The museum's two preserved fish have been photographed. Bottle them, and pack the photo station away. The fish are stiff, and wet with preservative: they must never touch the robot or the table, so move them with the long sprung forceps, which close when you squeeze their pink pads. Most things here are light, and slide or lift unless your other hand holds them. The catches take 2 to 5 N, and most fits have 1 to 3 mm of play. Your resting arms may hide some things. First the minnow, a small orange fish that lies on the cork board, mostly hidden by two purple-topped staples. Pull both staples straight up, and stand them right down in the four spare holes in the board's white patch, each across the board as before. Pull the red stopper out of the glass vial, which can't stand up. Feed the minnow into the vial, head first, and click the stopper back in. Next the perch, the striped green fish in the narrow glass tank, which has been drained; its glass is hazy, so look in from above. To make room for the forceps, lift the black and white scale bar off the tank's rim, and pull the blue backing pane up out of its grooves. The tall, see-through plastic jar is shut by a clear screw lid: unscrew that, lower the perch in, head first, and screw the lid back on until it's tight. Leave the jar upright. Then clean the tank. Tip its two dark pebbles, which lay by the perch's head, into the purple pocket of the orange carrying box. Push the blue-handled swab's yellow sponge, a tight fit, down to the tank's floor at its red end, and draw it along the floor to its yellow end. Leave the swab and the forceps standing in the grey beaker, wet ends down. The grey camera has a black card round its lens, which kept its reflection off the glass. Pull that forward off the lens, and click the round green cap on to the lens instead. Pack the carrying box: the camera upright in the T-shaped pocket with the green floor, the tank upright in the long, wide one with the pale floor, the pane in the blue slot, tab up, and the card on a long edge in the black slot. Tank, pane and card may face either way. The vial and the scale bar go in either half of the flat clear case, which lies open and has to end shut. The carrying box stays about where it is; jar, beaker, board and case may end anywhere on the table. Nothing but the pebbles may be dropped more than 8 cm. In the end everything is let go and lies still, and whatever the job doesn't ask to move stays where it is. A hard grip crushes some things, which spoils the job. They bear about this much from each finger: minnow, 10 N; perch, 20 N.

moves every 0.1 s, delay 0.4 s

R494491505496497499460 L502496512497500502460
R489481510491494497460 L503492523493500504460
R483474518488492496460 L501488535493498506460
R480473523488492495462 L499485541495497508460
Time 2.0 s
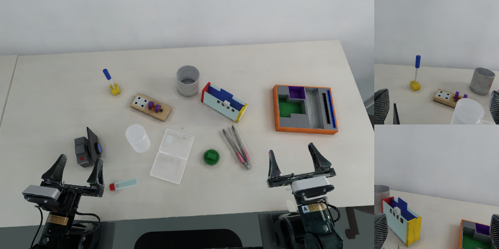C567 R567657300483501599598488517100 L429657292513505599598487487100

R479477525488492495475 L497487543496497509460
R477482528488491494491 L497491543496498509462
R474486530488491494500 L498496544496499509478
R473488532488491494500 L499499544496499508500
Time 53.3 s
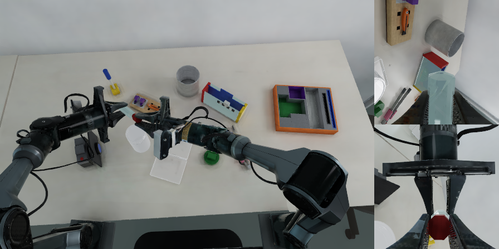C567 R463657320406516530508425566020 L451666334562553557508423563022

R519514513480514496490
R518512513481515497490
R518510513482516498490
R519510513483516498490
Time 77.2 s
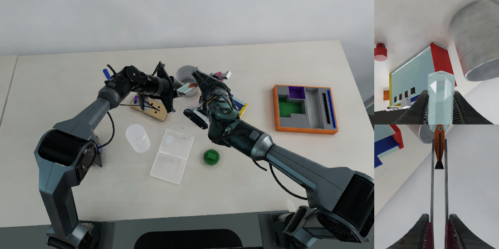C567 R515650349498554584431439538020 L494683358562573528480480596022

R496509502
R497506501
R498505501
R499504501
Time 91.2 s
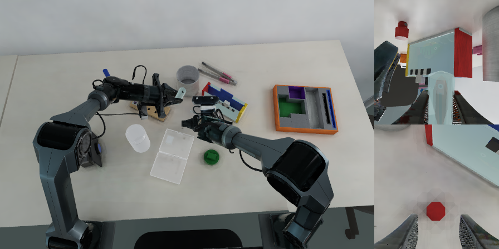C567 R515704340502587549600499498041 L492686354586548515483501598023

R500504507
R500504507
R500504508
R501504508
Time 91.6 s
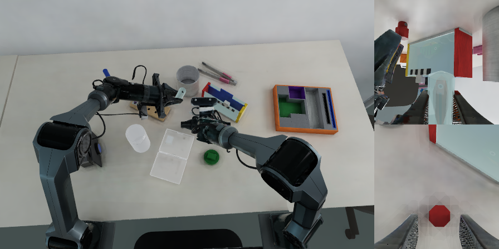C567 R514708341502587550600499499041 L492686354586548515483501598023

R501501507
R500499506
R500498505
R500497505
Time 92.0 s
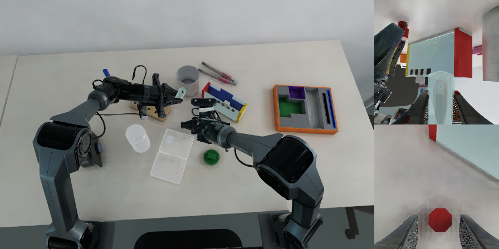C567 R514710341502587550600499499041 L492686354586548515483501598023

R500497505501501501460
R501497505501501501460
R501498504501501501474
R500498502500500501480
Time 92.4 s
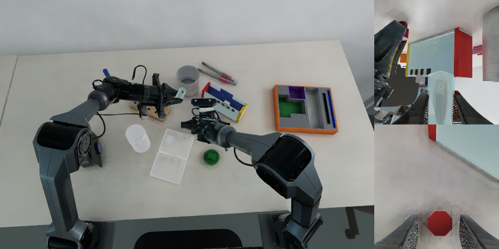C567 R514711342502587550600499499041 L492686354586548515483501598023

R500499501500500501480
R500499500500500500480
hold
hold
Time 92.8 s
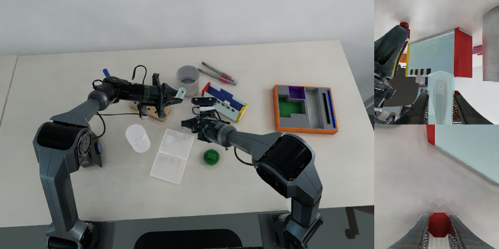C567 R514710343502586550600500498020 L492686354586548515483501598023

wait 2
R500489499
R500479499
R495462503502499501490
R491450506505498502490
R486440512508497503490
